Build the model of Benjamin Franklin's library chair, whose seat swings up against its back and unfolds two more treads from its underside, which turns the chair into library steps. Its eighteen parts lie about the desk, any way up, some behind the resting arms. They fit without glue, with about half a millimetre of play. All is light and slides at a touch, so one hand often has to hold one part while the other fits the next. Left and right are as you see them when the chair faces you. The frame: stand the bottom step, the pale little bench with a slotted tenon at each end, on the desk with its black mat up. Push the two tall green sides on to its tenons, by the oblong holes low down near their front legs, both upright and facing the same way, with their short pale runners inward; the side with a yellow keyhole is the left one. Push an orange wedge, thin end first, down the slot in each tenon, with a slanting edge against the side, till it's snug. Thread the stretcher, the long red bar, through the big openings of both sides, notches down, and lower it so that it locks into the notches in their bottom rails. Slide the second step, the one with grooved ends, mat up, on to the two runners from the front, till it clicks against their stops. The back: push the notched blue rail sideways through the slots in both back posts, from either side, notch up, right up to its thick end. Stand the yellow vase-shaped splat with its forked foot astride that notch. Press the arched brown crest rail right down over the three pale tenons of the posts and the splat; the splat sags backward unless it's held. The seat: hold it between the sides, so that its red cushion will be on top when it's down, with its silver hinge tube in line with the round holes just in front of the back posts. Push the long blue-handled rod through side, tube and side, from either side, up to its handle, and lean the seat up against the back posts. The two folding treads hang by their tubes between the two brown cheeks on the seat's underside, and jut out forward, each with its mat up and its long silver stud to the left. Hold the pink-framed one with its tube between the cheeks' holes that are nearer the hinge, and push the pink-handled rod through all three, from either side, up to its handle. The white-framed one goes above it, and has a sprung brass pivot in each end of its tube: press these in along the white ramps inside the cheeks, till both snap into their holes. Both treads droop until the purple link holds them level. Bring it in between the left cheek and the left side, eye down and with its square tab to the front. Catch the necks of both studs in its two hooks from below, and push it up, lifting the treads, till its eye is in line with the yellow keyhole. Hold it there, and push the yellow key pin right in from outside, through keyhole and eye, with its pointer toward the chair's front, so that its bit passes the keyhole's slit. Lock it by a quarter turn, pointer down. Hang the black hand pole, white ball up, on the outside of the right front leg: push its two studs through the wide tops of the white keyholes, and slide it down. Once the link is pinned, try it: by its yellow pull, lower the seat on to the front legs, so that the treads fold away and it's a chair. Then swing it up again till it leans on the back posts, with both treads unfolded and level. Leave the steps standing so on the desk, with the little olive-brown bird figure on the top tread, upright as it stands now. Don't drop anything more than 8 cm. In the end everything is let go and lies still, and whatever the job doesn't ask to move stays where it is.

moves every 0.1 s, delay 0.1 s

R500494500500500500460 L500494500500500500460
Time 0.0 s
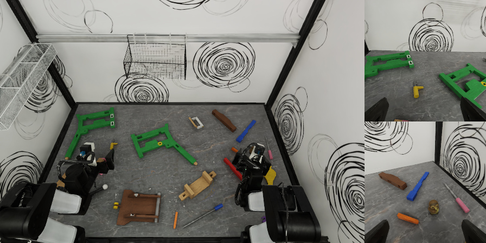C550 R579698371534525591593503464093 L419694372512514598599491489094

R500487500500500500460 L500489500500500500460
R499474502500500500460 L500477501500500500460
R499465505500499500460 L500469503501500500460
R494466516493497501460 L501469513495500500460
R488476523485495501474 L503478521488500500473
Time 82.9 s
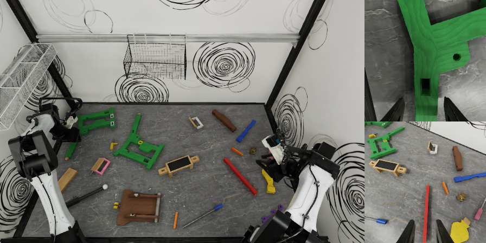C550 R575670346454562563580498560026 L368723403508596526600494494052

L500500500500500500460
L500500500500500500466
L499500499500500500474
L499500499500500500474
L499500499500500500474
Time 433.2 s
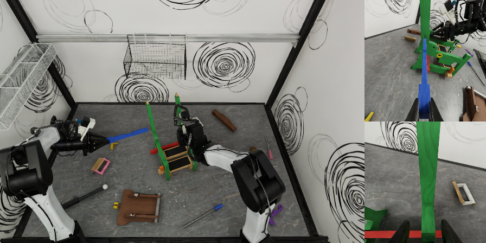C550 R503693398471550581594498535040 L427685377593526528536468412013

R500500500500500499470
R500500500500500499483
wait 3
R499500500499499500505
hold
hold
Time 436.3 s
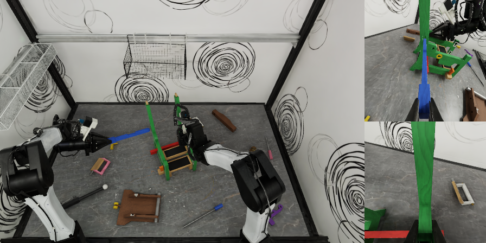C550 R504693398471551581594497535014 L429686378593525527535467412013

L499499503
L499499503
L499499503
L499499503
L499499503
L499500502
hold
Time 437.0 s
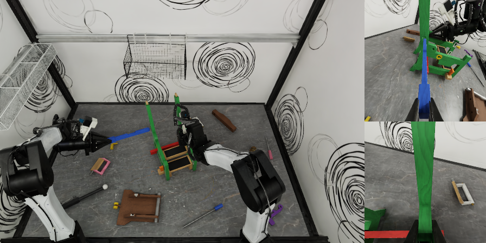C550 R504693398471551581594497535014 L429686378593525527535467412013

L499501502
L499501502
L499501502
L499501502
L499501502
L499501502
L499501502
L499502501
L500502501
L500502501
L500502501
L499502501
L499502501
L499502501
L500503501
L500503501
L500503501
L499503501
L499503501
L500503501
L500503501
L500503501
L499503501
L499503501
L499503501
L500503501
L500503501
L500503501
L499503501
L499503501
L500502501
L500502501
L500502501
L500502501
L501503502
L502504502
L502504502
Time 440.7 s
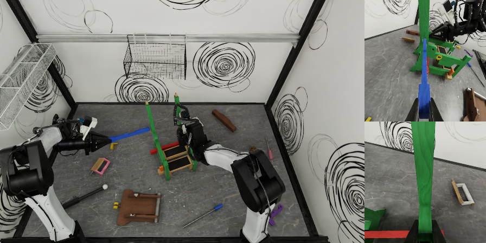C550 R504693398471551581594497535014 L429685378593525527535468412013

L502504501
L501504500
L501504500
L501504500
L501504499
L501504499
L501504499
L501504499
L501504499
L501504499
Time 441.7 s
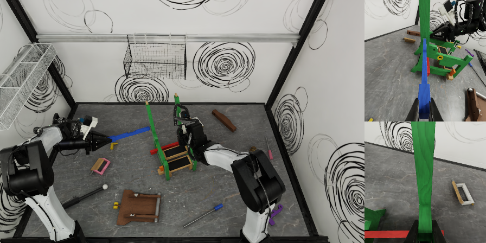C550 R504693398471551581594497535014 L430685379593525528535469412013

L501504499
L501503499
L501503498
L501503498
L501503498
L501503499
L501503498
L501503498
L501503498
L501503498
L501503498
L501503498
L501503498
L501503499
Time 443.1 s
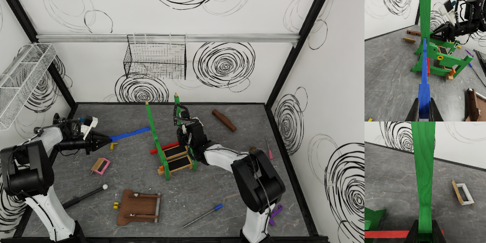C550 R504693398471551581594497535014 L430686379593525527535468412013

L501502499
L501502499
L500502499
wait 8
L503500500
L506500501
L506499502
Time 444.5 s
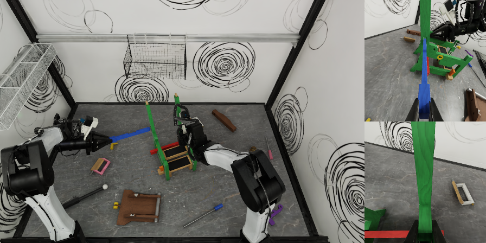C550 R504693398471551581594497535014 L430686379593525527534467412013

L507497503
L507495505
L509494505503499501490
L509493505504500502490
L510491505505500503490
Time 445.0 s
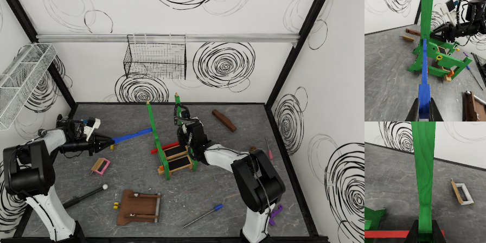C550 R504693398472551581594498534014 L432688379593523527534462414013

L511491506505501504490
L512491505505501504490
R498500498 L512491505505501504490
R496500498 L513490504505501504490
R495500497 L515491504505501504490
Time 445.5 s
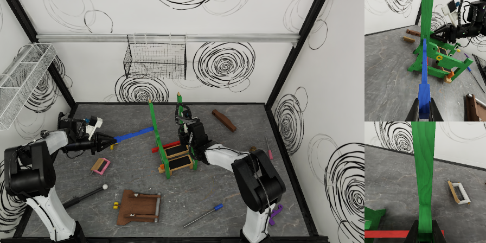C550 R506693399474551582595498532014 L434688380593523528535461415013

R494500497500497500500 L515490504505502504490
R493500496500496500500 L515491504505502504490
R492500496500496500500 L516491504505502504490
R491500495500495500500 L500500500500500500490
R489500495500495500500 L500500500
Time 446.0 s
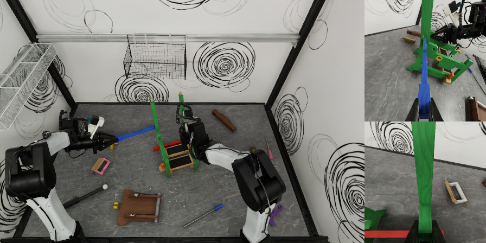C550 R507693400476551583596497529014 L435688382593523528535461415013

R489500494500495500500
R489500494500495500500
R489500494500495500500
R489500494500495500500 L494496493503498502490
R489500494500495500500 L483491477506495504490
R489500495500495500500 L480489469507494505490
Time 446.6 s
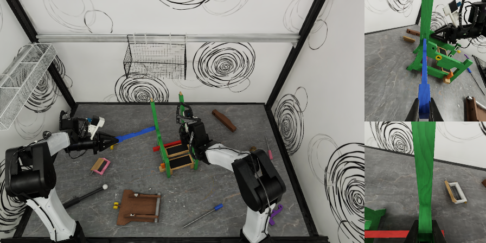C550 R507693400475551583595497530014 L435689380593523528535459416013

R492500496500496500500 L482484478508495505490
L490485491509497505490
R505500502 L497493497506499504490
R507500503 L498496498504499504490
R507500503 L497493501505499504490
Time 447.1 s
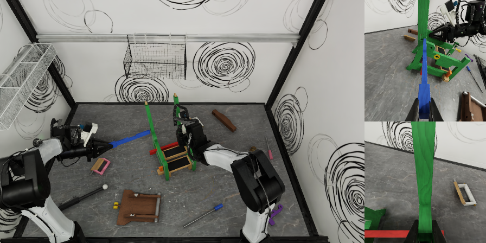C550 R503693398470551581593498536014 L431688373592524533540462417013

R507500503 L497492501505499504490
R507500503 L497492501505499504490
R507500503 L497492501505499504490
R507500503 L497492501505499504490
R506500502 L497492501505499504490
R505500502 L497494501504499504490
R505500502 L497498502503499503490
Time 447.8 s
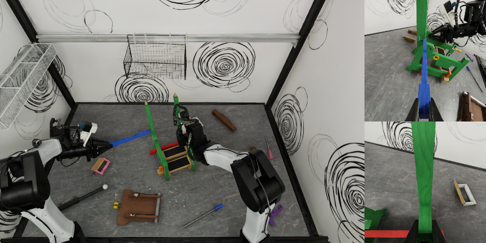C550 R503693398470551581593498536014 L431686373591524533540464416013

R505500502 L497501502
R505500502 L497503502
R505500501 L497503502
R505500502 L497503502
R505500501 L497503502
R505500501 L497503502
R505500501 L497503502
R505500501 L497503502
R505500501 L498503501
R504500501 L499502501
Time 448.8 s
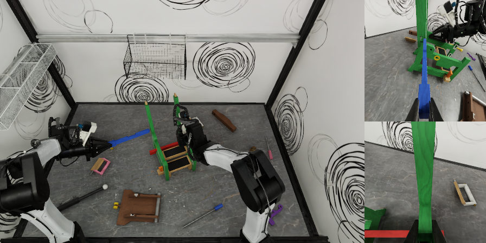C550 R503693398470551581593498536014 L431685373591525534541467415013

R503500501
R503500501
R503500501
R503500500
R502500500500500500500
R501500500500498500500
R500501500500497500500
R500500500500495500500
R500500500500493500500
R500500501500492500500
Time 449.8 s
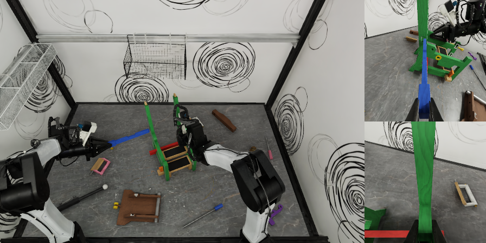C550 R502693398468551580592498538014 L431685373590525534541467415013

R500501501500492499500
R500500500500491499500
R499500500500492499500
R498500500500492499500
R499500500500493499500
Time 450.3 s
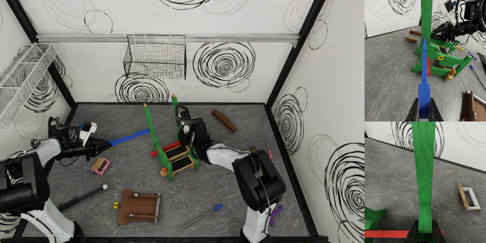C550 R502693398462550577589498545014 L431685373590525534541467415013

R499500500500494499500
R500500501500495499500
R500500501500497499500
hold
hold
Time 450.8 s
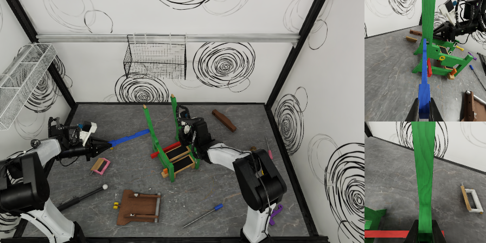C550 R502693397459550576587498549014 L431686373590525534541467415013

hold
hold
hold
hold
hold
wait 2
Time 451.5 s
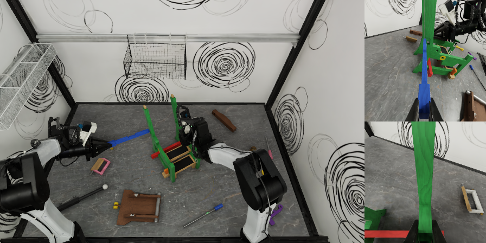C550 R502693398458550575586498550014 L431686373590525534542467415013

hold
hold
hold
hold
L498500498
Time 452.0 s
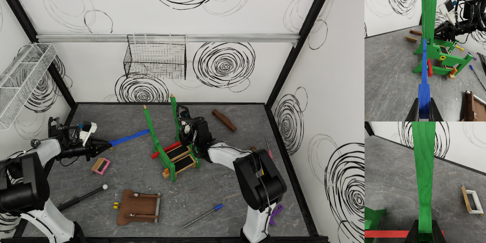C550 R502693398457551575586498551014 L431686373590525534542467415013

L495500497
L494500494
L493500492500499500490
L496499490501498500490
L498498487501497500490
L500496485501496500490
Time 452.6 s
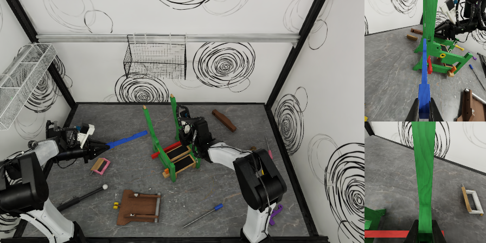C550 R502693398457551575586497551014 L429687370590526536543465417013

L499492487503496501490
L499491490503496502490
L498494491503496502490
L498495494502496502490
L498496495502497501490
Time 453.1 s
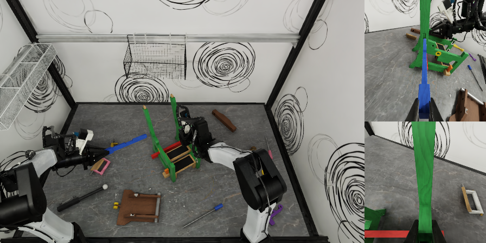C550 R502693398457551575586497551014 L429687365588526539546465419013

L499496499502498501490
L500496501
L502496503
L503495504502499502490
L504495504503499502490
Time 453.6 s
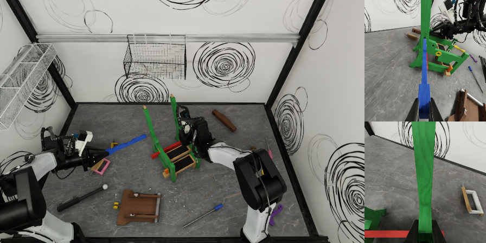C550 R502693398457551575586497551014 L429687364587525541548464420013

L505495504503500502490
L506496504503500502490
L505496504503500502490
L504496503
L503495503503500502490
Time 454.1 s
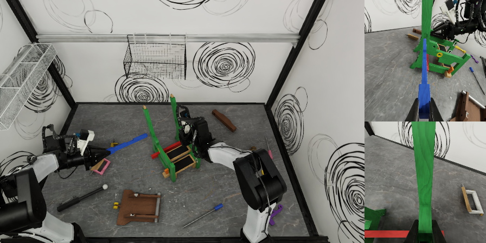C550 R502693398457551575586497551014 L431687365587526542549464420013

L502495503503500502490
L502495502503500502490
L502495501503500502490
L502495501503500502490
L502495500503500502490
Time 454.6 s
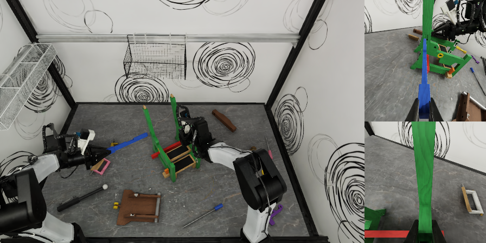C550 R502693398457551575586497551014 L431687366587526542549464421013

L501495500503500502490
L501496500503501501490
L501496500
L501496500
L502496500
L502496500
L502496500
L502496500
L501496500
L501496500
L501496500
L502496500
L502496500
L502496500
L501496500
L501496500
L501496500
L501496500
L501496500
L501496500
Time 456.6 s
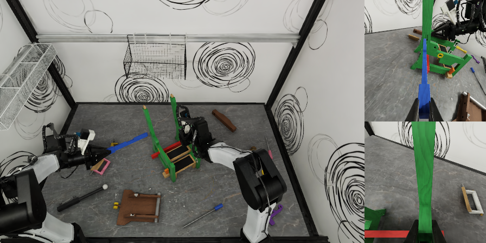C550 R502693398457551575586497551014 L431687366587526542549465420013

L501496500
L501496501
L501497501
L500498501
L500498501
